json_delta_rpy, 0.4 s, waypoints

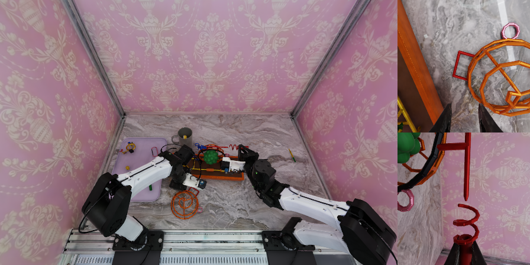R 321 -126 219, 96 23 -14, 14 1 99, 14. L 215 123 78, 4 -19 -98, -94 33 -10, 33. Camera -120 58 882, 63 0 -78, 0 -100 0

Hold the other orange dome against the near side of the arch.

{"right": {"position": {"x": 0.0, "y": 0.0, "z": 0.2}, "grip": 0.00}, "left": {"position": {"x": -21.6, "y": -3.5, "z": 8.3}, "rotation": {"roll": -7.2, "pitch": 8.5, "yaw": -16.5}, "grip": 0.34}}
